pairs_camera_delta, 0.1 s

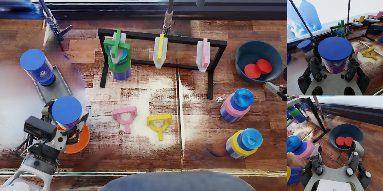R 424 -60 870, -59 -58 56, 81 -48 34, 88. L -197 36 735, 36 -86 36, 92 38 -2, 84. Camera 893, 0 -38 -92

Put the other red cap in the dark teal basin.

R: position x=-3 y=+30 z=-9 rotation rx=+0.6 ry=-0.9 rz=-2.3 grip=+2 | L: position x=-7 y=-24 z=+2 rotation rx=-1.1 ry=+3.0 rz=+2.0 grip=-10
